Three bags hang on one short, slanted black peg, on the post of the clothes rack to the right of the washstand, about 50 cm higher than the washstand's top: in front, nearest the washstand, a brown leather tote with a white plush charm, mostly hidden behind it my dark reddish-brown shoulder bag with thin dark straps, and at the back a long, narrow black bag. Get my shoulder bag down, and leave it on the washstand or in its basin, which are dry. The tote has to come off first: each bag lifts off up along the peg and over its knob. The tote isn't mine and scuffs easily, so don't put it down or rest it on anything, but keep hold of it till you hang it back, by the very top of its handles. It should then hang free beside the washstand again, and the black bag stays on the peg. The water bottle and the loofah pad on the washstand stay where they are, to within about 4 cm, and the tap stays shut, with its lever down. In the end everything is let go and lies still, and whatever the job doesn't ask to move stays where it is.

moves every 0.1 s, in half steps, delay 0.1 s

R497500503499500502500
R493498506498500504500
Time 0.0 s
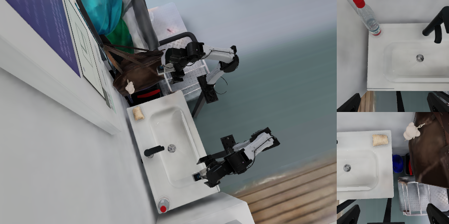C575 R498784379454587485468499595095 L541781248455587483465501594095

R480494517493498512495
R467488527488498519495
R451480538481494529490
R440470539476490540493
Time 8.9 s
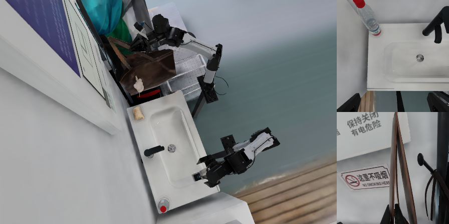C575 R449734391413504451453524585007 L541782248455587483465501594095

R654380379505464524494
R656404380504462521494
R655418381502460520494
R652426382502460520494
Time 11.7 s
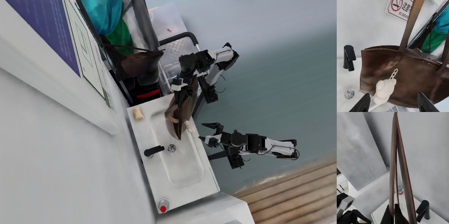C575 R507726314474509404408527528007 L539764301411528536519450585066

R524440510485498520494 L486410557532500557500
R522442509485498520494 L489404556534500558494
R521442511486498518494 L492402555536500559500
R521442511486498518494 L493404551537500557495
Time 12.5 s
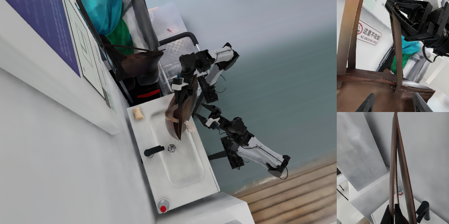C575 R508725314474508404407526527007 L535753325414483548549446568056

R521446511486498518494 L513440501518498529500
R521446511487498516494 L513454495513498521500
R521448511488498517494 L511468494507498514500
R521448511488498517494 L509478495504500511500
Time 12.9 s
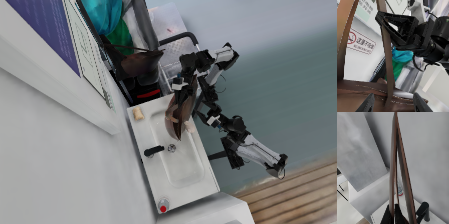C575 R508724314474507404407526527007 L534748327416471546554446565056

R521448511488498517494 L508484497503500508500
R520452509489498515494 L507486499501500507500
R520454509489498515494 L507488499501500507500
R520454509489498515494 L507488499501500507500
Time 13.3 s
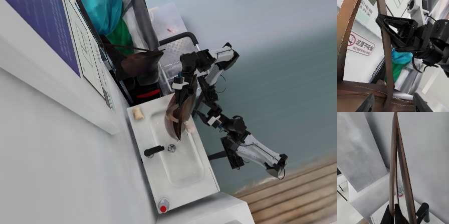C575 R508723314474507404407525527007 L535747326416470545555446564056

R518456508489498515494 L507488499501500507500
R518456508489498515494 L505490498
R518456508489498515494 L504492500
R518456508489498515494 L504492500
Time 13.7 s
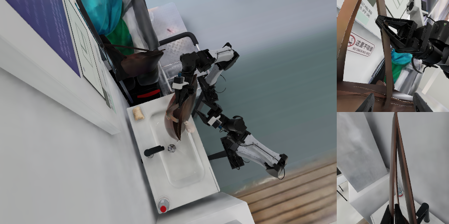C575 R508723314474507404407525527007 L535746326417469545555446564056

R518456508489498515494 L507492499
R518458508489498515494 L507490499
R518460508490498513494 L507490499
R516470509492498509494 L504492500
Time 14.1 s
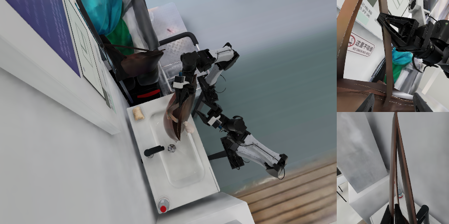C575 R508721315474504404406523527007 L535746326417469545555446564056

R514478508495498507494 L505492498
R513482506496498505494 L505492498
R510484507 L507490499
R510486507 L506492501
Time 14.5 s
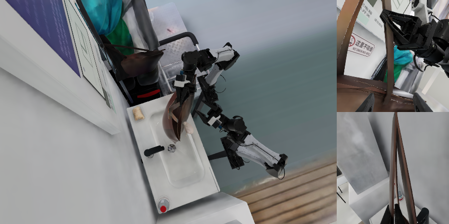C575 R509719315474502403406522526007 L535746326417469545555446564056

R510486507 L504492500
R508486506 L504492500
R508486506 L507490499
R508486506 L507490499
R508488506 L507490499
R508486506 L504492500
R508488506 L505492498
R508488506 L505492498
R508488506 L507490499
R508488506 L506492501
R508488506 L504492500
R507488505 L504492500
R505490504 L507490499
R505492504 L507490499
R503492503 L507490499
R503492503 L504492500
R503492503 L505492498
R503492503 L507492499
R503492503 L507490499
R503492503 L504492500
R503494503 L504492500
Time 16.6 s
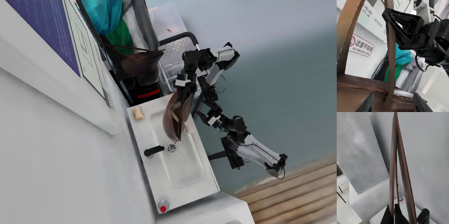C575 R510719315475501403406521525007 L535746326417469545555446564056

R501496503 L504492500
L507490499
L507490499
L507490499
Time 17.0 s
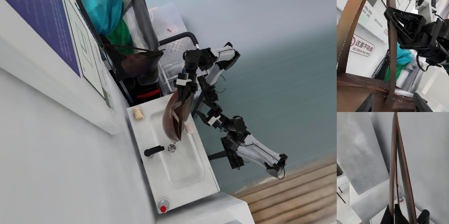C575 R510718315475500403405520525007 L535746326417469545555446564056

L504492500
L499490502
L491486505502498505500
L468474514505494509500
L447464523508492512500
L456456516510492513500
L460438511513492516500
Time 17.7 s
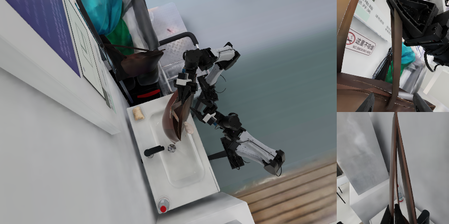C575 R510718315475500403405520525007 L528749331415471545553446566056

L462422503514492519500
L470412500515492522500
L466428503512494518500
L472442505507496514500
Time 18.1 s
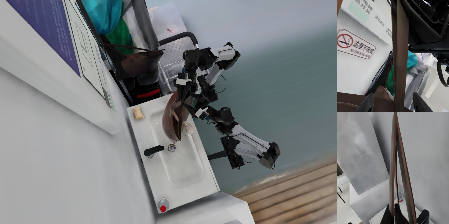C575 R510718315475500403405520525007 L519745335415468541552446566056

L470442504506498511500
L482448501506500511500
L488454502506500511500
L489460506505502509500
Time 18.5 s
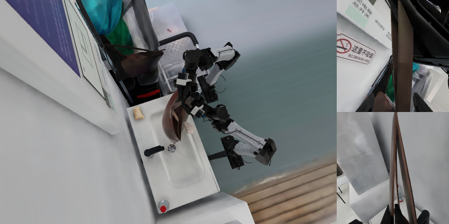C575 R510718315475500403405520525007 L514741336414466539552446566056

L488458508505502509500
L488462508503502508500
L489470506501502507500
L489472506502502505500
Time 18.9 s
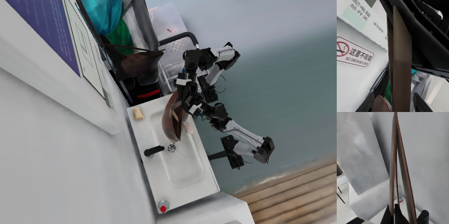C575 R510717316474500403405520525007 L511738337415464538552446566056

L489474506502504505500
L488476508502504505500
L493480506
L497484507
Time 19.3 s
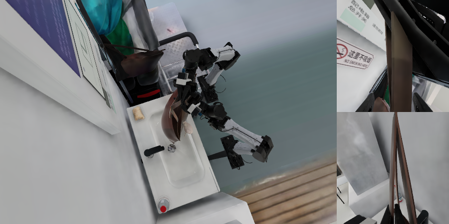C575 R510717316474500403405520525007 L509737338415464538552446566055

L500484504
L501484503
L501484503501504503460
L501484503501504503460
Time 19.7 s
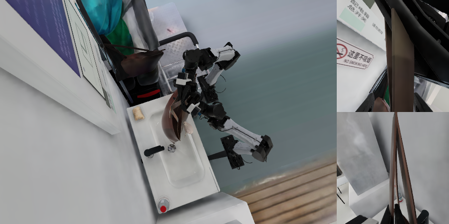C575 R510717316474500403405520525007 L509737338415464538552446566046

L501484503501504503465
L498484499503500503483
L500484500503500503485
L500484500503500503486
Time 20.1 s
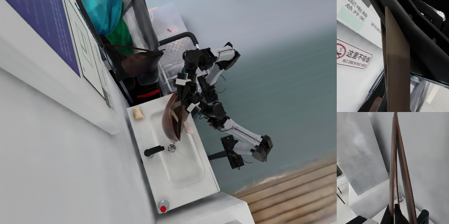C575 R510718316474500403405521525007 L509737339415464539553447566016

L501484498503500503486
L501484498
L501484498
L501484498
L500484500
L500484500
L501484498
L501484498
L501486498
L501486498
L501486498
L501486498
L501486498
L501486498
L501486498
L501488498
L501488498
R503502499 L503488499
R503502499 L503488499
R503502499 L503488499
R503502499 L501488498
R503502499 L501488498
R503502499 L503488499
R503504499 L503488499
R508502497501500498514 L509472493508502508490
R515500496501500498511 L518454488512502514490
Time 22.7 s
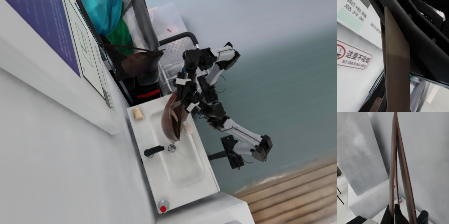C575 R510717316474499404405520526007 L509736339416463539554448566015

R513502499501500498508 L521448487512502514490
R509506504 L526446485513502516490
R514510519504498495500 L526448485511502515490
R514514532505498493500 L525448482513500516490
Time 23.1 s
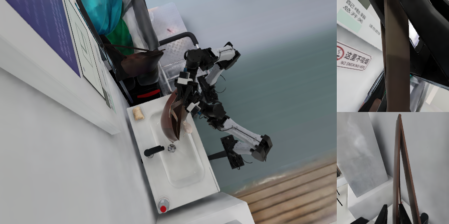C575 R511715315473497404405518526018 L509735339416462540555447565015

R519516556505498493500 L526448481513500516490
R524520571506498492500 L527446479513500516490
R516532579507500488506 L526446474513498516490
R499546578510504482506 L529442469512496518490
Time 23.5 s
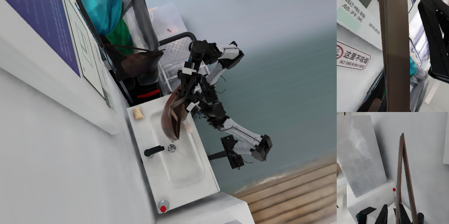C575 R516710326472492404404513527018 L508736339416464540554446565015

R467564551513508475500 L536430466512496523490
R437578545512512468507 L545416452513494525490
R422582551511518463507 L551410441514492528490
R414582563509526465500 L557404433514490528490
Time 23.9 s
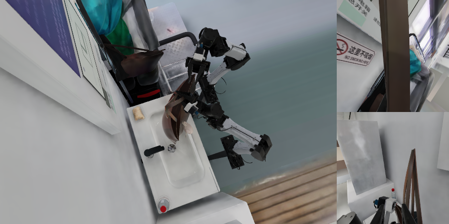C575 R520708337470490405405507530027 L506739339414469539550445567015

R413576567506528466507 L568392418515488530490
R433570545503518467507 L570392428514490532490
R432562553502522470500 L574390419514488532490
R425564564500526470500 L571396415512486529490
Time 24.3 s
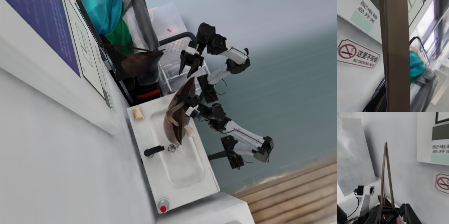C575 R513712347458493409409509541035 L507736333412469534547445569015

R428562556500524470500 L566408428510488528490
R424568561498522469505 L568406418508486527490
R421570568497522471505 L572404413508484527490
R411576586497528472500 L575400401506480527490
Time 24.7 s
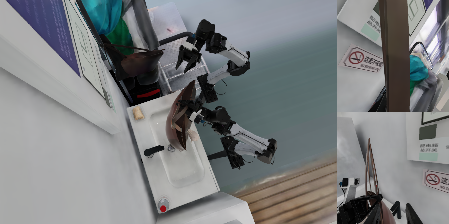C575 R509714355450494414414508550039 L509733324409469529542445572015

R424568565495522472500 L573402420507486529490
R428572563494516473500 L573400420506486531490
R427574569495516476500 L574398419504484530490
R417584586494520478500 L577394407503482529490
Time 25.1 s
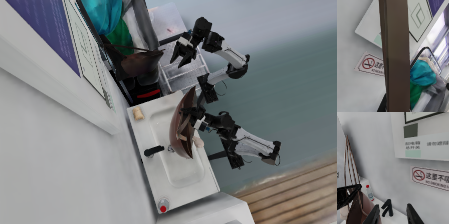C575 R503718363442494419418508557040 L512731314407470521534445576015

R426576571493516475500 L576394428504488530490
R443562547491510476500 L575396456505494535490
R440562553492510477500 L575398456503496534490
R430576572490514478500 L574402438502490531490
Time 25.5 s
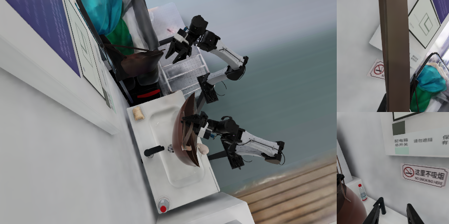C575 R498722370438495421421506561040 L513728304405471513527445579015

R416590590489518476500 L580396421500486530490
R424584576488516473500 L582394435501490533490
R440566555487512475500 L580396467501498533490
R444566559488512477500 L579400468499498532490
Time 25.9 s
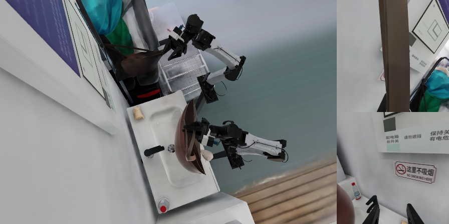C575 R492727378435495424424505565040 L515726293404473504519445582015

R435578576488516477500 L575404452498494530490
R422590595486518477500 L579402432498488530490
R429584580485516474500 L579404447497492532490
R428584582484516476500 L582400457495494533490
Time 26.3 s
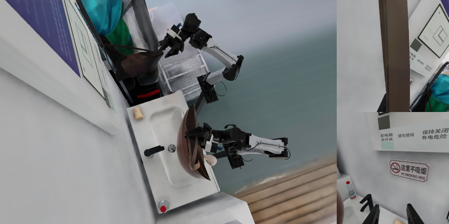C575 R488731384433495426426502567040 L517723285403474497512445583015

R432582584485516478500 L581400458496494531490
R426590597486520481500 L578400449494490530490
R434584583483518478500 L573406466494492530490
R433586585482518477500 L570412473492492529490
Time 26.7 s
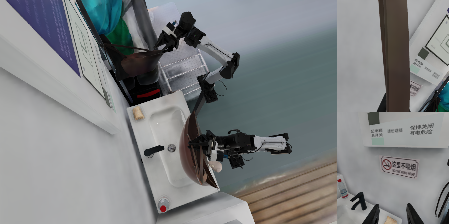C575 R482736392430495429429500570040 L520719274404474489505445583015

R434586587483518478500 L565416476490490528490
R429596600483520480500 L565414465490484528490
R437592586480518476500 L562414477490486528490
R438596584480516476500 L556416481488486528490
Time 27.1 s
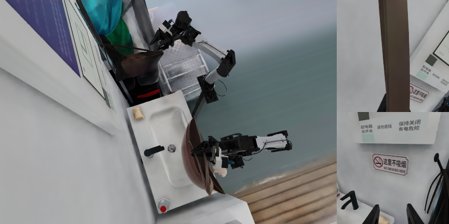C575 R476742400427494432432497573040 L523717267405475481498445583015

R437592586481518479500 L551420476488482528490
R430600596481518479500 L550424465487474525490
R440596583478518475500 L550426476487478525490
R440602583478518475500 L551424476485476524490
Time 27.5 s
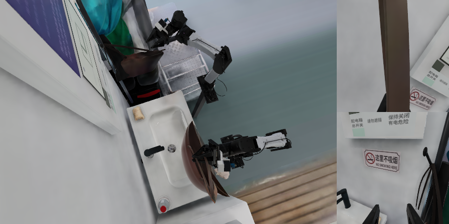C575 R470748407426494433434495575040 L523716261407475474491444583015

R442602584479518478500 L555420473485474526490
R433612595479520478500 L554418464485468526490
R442604586478518475500 L554422475485474526490
R456588568476518475500 L552424490485484526490
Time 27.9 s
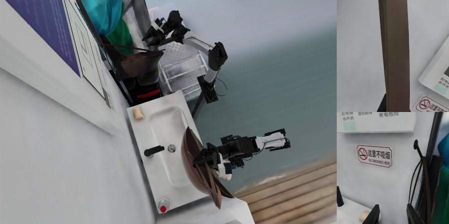C575 R464754414424493435435494576040 L523715256410476463481446582015

R456586568479518478500 L552424485485480526490
R446596579480520481500 L552420474485474526490
R435614592477522477500 L551418467485468526490
R442604584475520476500 L553420477485476526490
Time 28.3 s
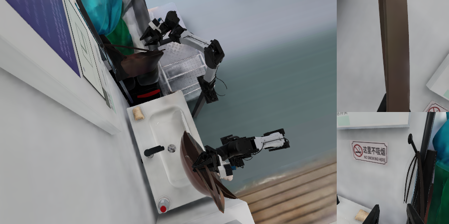C575 R460759418424493436436494577040 L523715251414477455473446580015

R438594574477520477500 L556418470485470526490
R430586566482520481500 L559412460483462525490
R415580551482520481500 L560406447483454525490
R409578535480520481500 L560406441481450524490
